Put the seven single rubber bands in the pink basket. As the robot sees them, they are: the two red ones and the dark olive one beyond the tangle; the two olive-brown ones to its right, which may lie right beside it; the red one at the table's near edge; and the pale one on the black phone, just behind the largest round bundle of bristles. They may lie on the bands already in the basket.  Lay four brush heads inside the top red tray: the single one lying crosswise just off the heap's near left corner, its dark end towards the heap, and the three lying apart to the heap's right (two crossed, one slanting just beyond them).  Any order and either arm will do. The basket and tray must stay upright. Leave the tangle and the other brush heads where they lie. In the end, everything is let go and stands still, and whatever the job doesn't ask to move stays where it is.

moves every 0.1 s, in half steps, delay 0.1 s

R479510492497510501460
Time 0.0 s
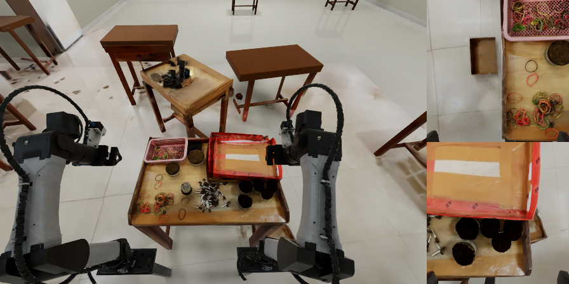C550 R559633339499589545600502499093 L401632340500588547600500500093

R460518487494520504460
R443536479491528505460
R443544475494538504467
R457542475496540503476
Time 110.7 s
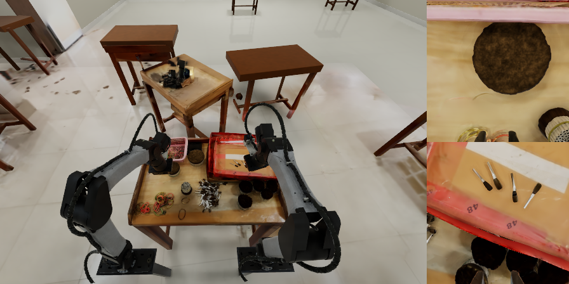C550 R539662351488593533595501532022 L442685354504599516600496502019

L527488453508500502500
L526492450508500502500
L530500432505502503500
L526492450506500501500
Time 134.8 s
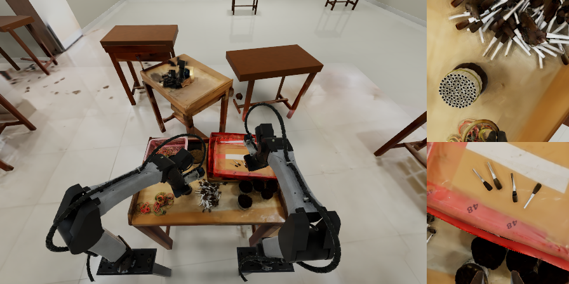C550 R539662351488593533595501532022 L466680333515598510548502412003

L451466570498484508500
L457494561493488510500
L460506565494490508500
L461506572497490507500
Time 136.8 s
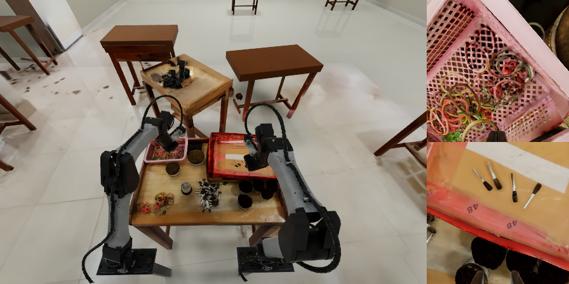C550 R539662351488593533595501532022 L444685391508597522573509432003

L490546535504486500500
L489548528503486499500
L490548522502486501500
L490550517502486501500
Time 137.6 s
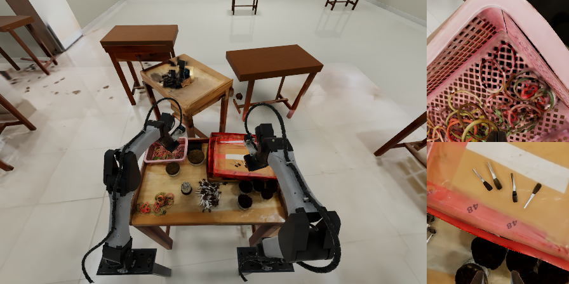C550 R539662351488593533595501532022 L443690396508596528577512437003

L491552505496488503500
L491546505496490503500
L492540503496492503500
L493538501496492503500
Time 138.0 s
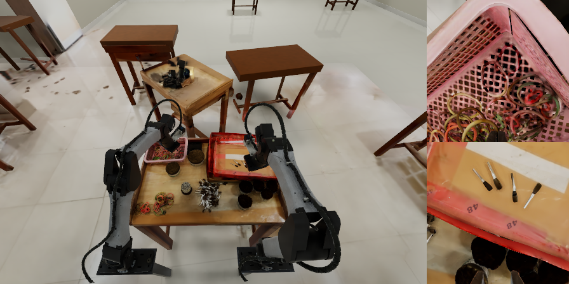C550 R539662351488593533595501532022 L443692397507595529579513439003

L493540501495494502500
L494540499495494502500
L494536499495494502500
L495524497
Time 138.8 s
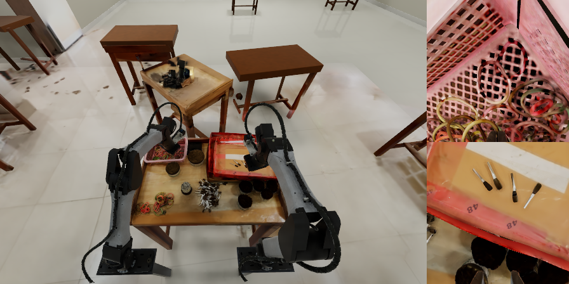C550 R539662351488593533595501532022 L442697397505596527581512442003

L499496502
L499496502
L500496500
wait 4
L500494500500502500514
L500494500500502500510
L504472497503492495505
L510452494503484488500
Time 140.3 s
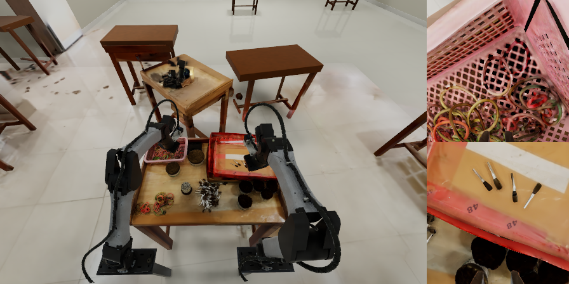C550 R539662351488593533595501532022 L443691397507596528588507454013

L605410489508462469500
L586440488505464471500
L558462490502468477500
L540466495502474481500
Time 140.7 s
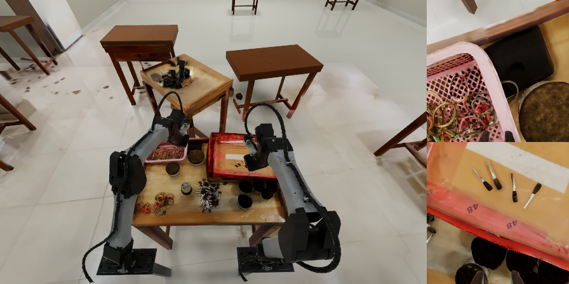C550 R539662351488593533595501532022 L459681396513593534595498469013

L533464500506478483500
L531464504508480484500
L534466503508482484500
L536466504510484485500
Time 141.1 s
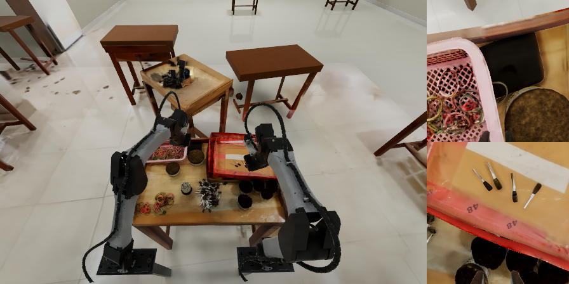C550 R539662351488593533595501532022 L461681396514593535598492481013

L531466504511488487500
L530466503510488489500
L530468503508488488500
L526470501508490488500
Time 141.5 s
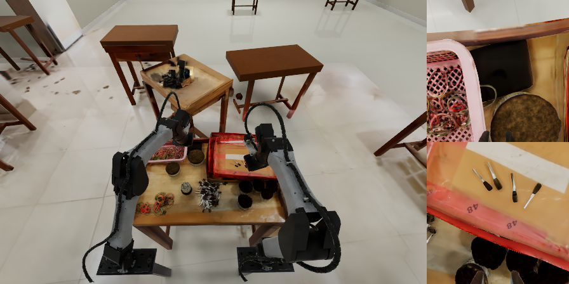C550 R539662351488593533595501532022 L465680396515592536599488488013

L521470501509494491500
L516470503510498494500
L513472500509500495500
L513472500508500497500
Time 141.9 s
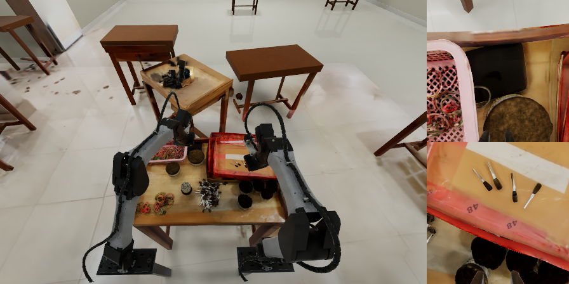C550 R539662351488593533595501532022 L466680397516591538599486491013

L512472497506500496500
L512472499506500496500
L506478501505500498500
L501488503
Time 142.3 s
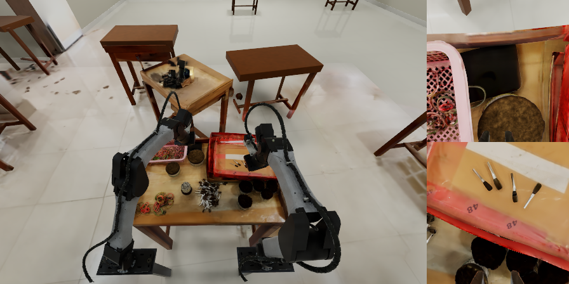C550 R539662351488593533595501532022 L468677396518590540598485491013

hold
L497504501
L497504501
L500504500
L500504500
L500504500
L500504500
L500504500
L500504500
L500504500
L510514507499496502500
L522526515499494506500
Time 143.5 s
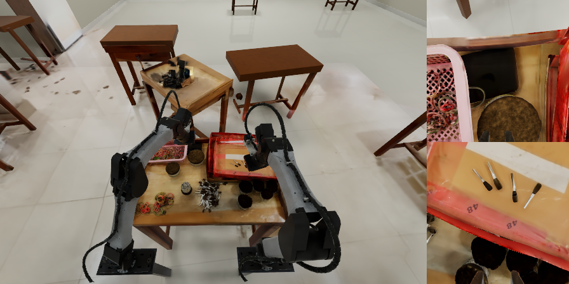C550 R539662351488593533595501532022 L468675396518590541598485491013

L534548527500488509540
L536574531497486512540
L520578518492488512531
L506578514492484512511
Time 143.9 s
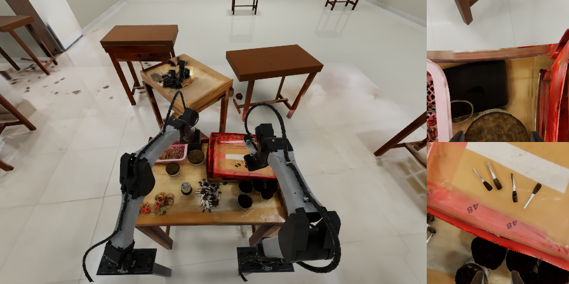C550 R539662351488593533595501532022 L474679401514589544599487494055

L496564513494484513506
L497548516497484510500
L497552512497486512500
L496554505495486511500
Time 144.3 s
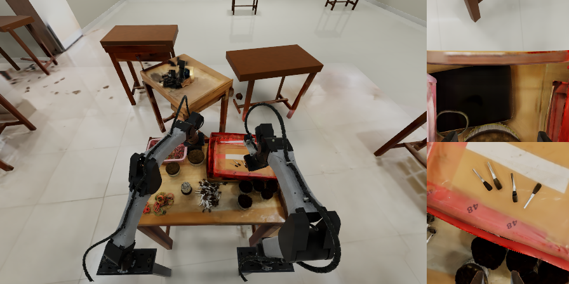C550 R539662351488593533595501532022 L475685403508589544600491500063

L494554504495488511500
L493548501493490510500
L491542500493490510500
L491540500496490509500
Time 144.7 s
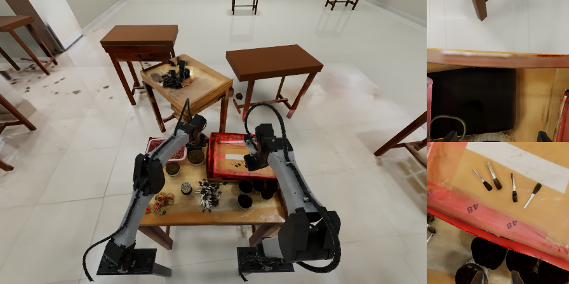C550 R539662351488593533595501532022 L475690404502590544600495505063

L492542498495490511500
L493542497493492510500
L493546497493492510500
L491546496493492510500
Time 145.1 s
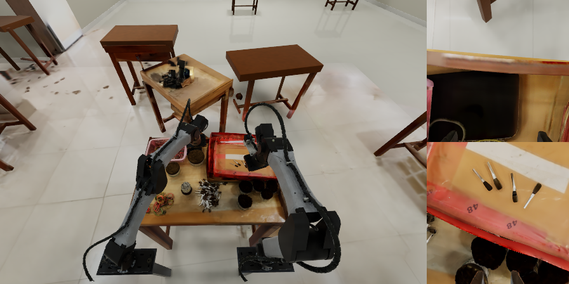C550 R539662351488593533595501532022 L475691405499589545600497509063

L489538495494494508500
L493532497495496506500
L494528495495498506500
L494528495493498505500
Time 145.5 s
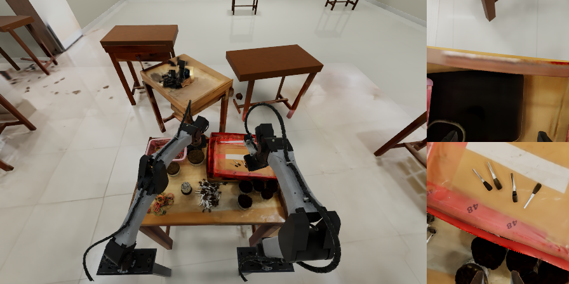C550 R539662351488593533595501532022 L475693405496590544599499511063

L494528495493498505500
L495530496493498505500
L495530493493498505500
L495520493
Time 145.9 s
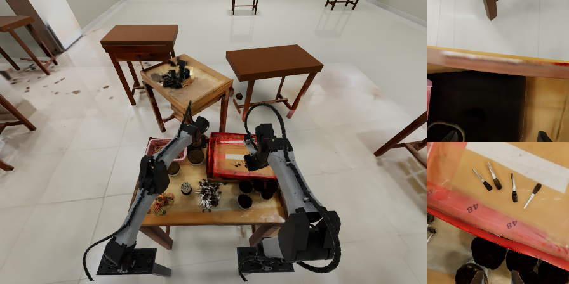C550 R539662351488593533595501532022 L474695405495590543599500512063

L497506496
hold
L500496500
L502496501
L502496501
L502496501
L502496501
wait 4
L500502500
L498510499498500499500
L496516498496500498500
L495520496495500497500
L493524492492500498500
L491528491490500497500
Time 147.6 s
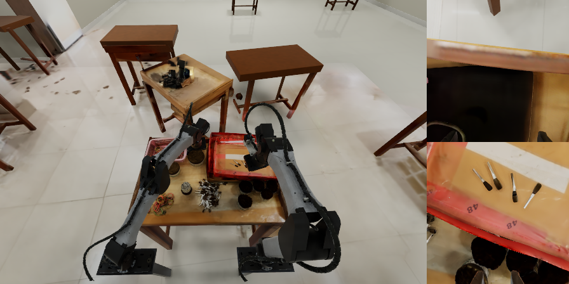C550 R539662351488593533595501532022 L474698404493591541599502512063

L493526492490500497500
L494528490490500497500
L495530491492502498500
L495532491492502498500
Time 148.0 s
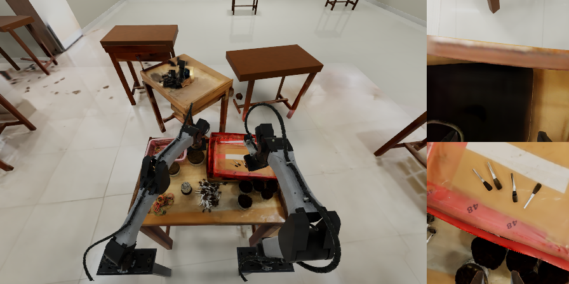C550 R539662351488593533595501532022 L474698404494592540599501512063

L496532494492500498500
L497530492492502498500
L495528491492502498500
L495528491492502498500
L497528492492502498500
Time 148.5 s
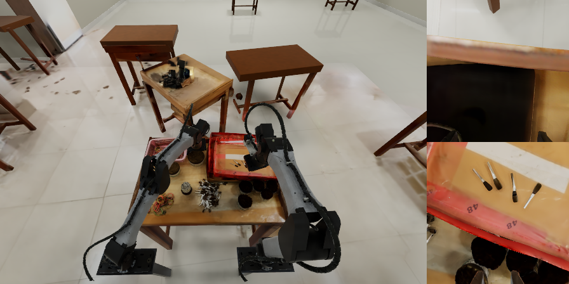C550 R539662351488593533595501532022 L474699404494591540599502512063

L496526489492502498500
L495526491492502498500
L496524489492502498500
L503514490495502497500
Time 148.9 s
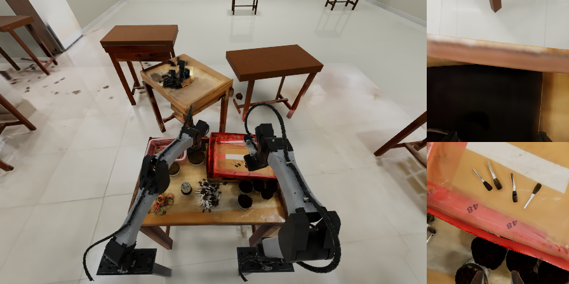C550 R539662351488593533595501532022 L473701404493592539599502512063

L502508492
L502508492
L502508492
L502508492
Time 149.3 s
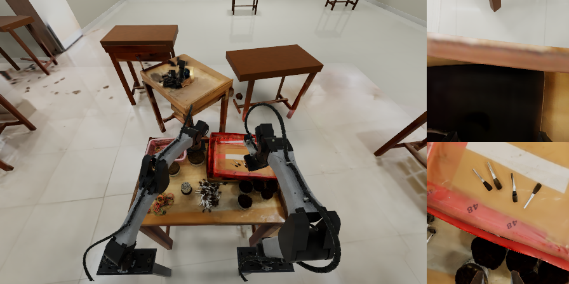C550 R539662351488593533595501532022 L473702404494592539599502512063

L503508493
L502508492
L502508492
L502508492
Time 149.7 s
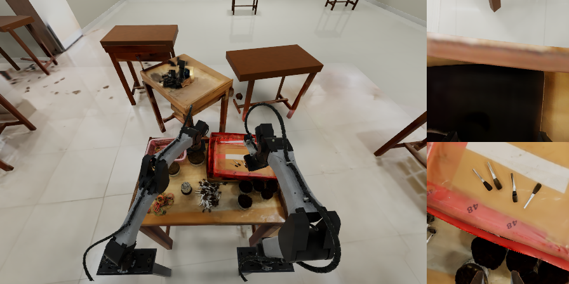C550 R539662351488593533595501532022 L473702404494592539599501512063

L501508494
L500508496
L499508497
L499508497
L499506497
L499508497
L500508496
L499506497
L499508497
L499508497
L500506500
L499508502
L498506508502500501500
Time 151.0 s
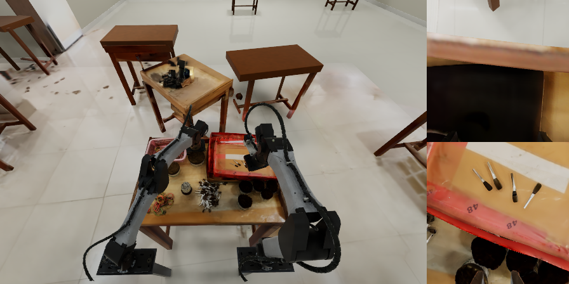C550 R539662351488593533595501532022 L473701404495592539599500512063

L498508514505500504500
L498508519508498506500
L498508523511498505500
L497508530513498506495
L496508536514498507495
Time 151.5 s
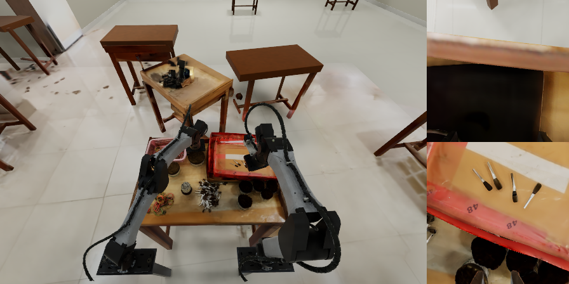C550 R539662351488593533595501532022 L473701404496592538599499512062

L494508539517498506492
L495506542520498505492
L495508542520498505492
L497508543518498504492
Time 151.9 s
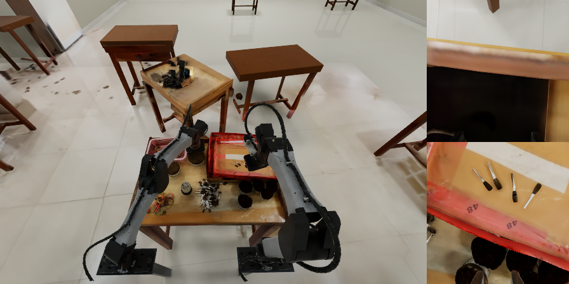C550 R539662351488593533595501532022 L472702405495591540599501512051

L497508539516498503492
L499508535513498504492
L500508533513500504492
L500508531512500503492
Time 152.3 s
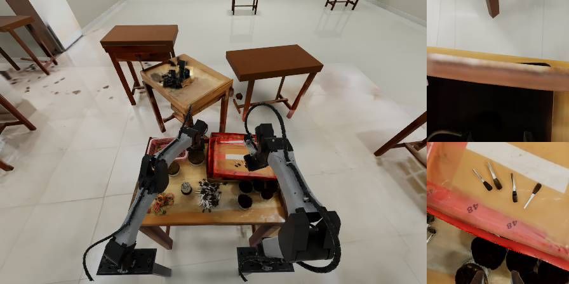C550 R539662351488593533595501532022 L472701407495590543599501511040

L500508527512498503492
L502508528513498502492
L504508529513498502492
L503508530513498502492
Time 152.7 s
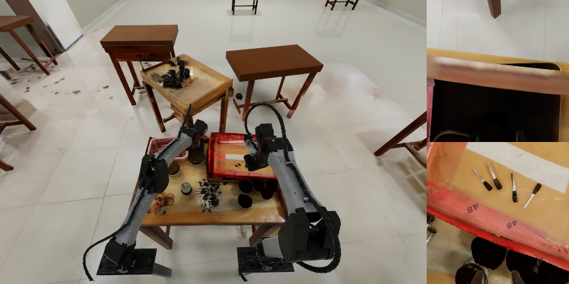C550 R539662351488593533595501532022 L471702407493590542599502512029

L506508529513500500494
L505506531513500500500
L508506530513500500500
L509506531513500500500
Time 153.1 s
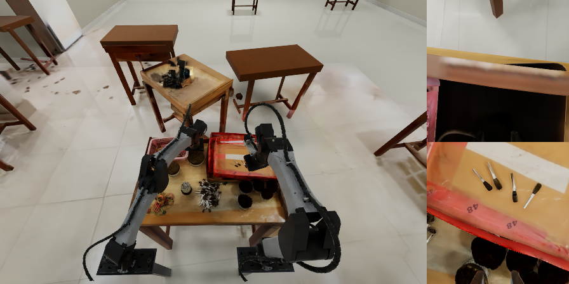C550 R539662351488593533595501532022 L470702407493590542599503512022

L508506530513500500500
L509500531514500498500
L509492531516500499500
L508484528514500498500
L506478525514500498500
L504472520512500499500
L504464515512500499500
L501460512510500498500
L498456508508498497500
L498456508510498498500
L499456506509498500500
L498456508511498501500
L499456511510498503500
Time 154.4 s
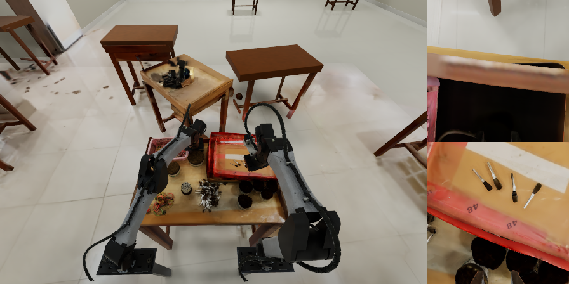C550 R539662351488593533595501532022 L471701407494591541599501512022

L499456511510498503500
L499456511511498501500
L498460514513498502500
L498462517514498502500
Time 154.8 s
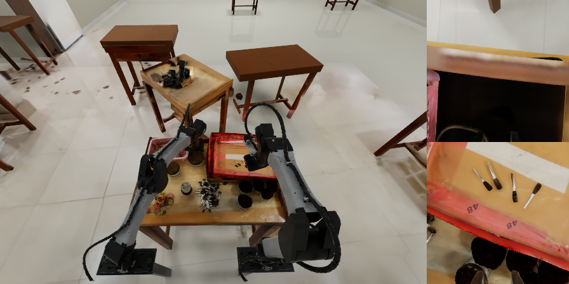C550 R539662351488593533595501532022 L471701406495592539599501511022

L498462517514498502500
L498464517513498502500
L499472515511498501500
L498482513507498499500
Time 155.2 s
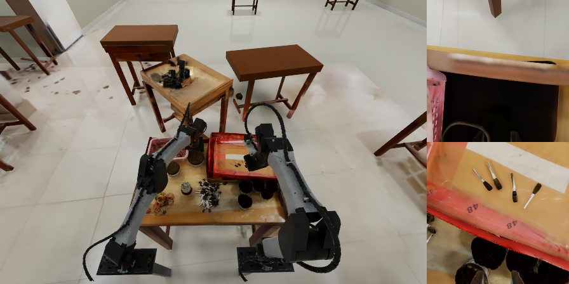C550 R539662351488593533595501532022 L471698406494590542599502512022

L499490511
L500492509
L501494507
L500496504
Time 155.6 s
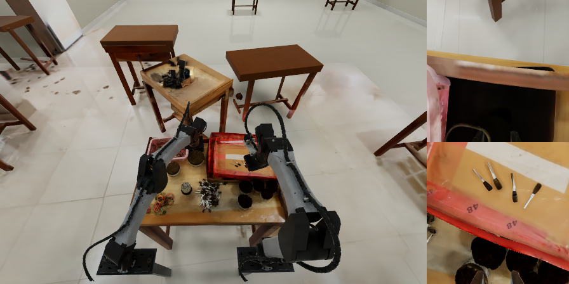C550 R539662351488593533595501532022 L471697407493589544599501512022

hold
L498504499
L498506499
L499506497
L499506497
L501506498
L499506497
L501506498
L501506498
L496510494496498503500
L494516490494496504500
L489522486492492503500
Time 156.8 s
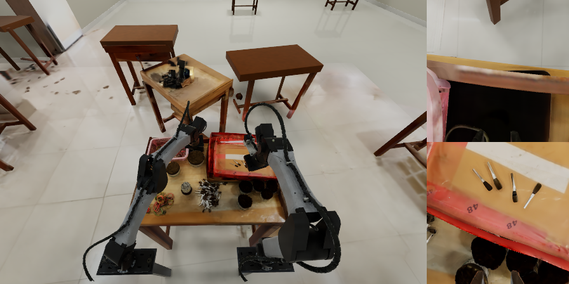C550 R539662351488593533595501532022 L471696408494589545599501512022

L486528482489490504500
L486532482489490504500
L485536481487490505500
L487534485488492506500
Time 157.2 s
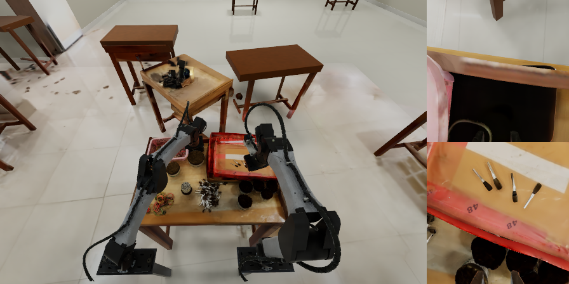C550 R539662351488593533595501532022 L470696406493590543599501515022

L489536486490492506500
L489546486488492506500
L487554485488494506500
L486558487488494506500
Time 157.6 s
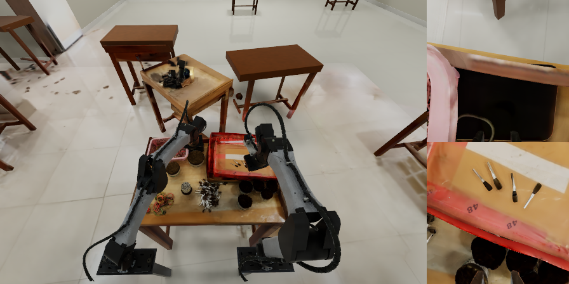C550 R539662351488593533595501532022 L470695406492590542599501517022

L490558489490496506500
L492556489490496506500
L493552492491496505500
L491552491491496505500
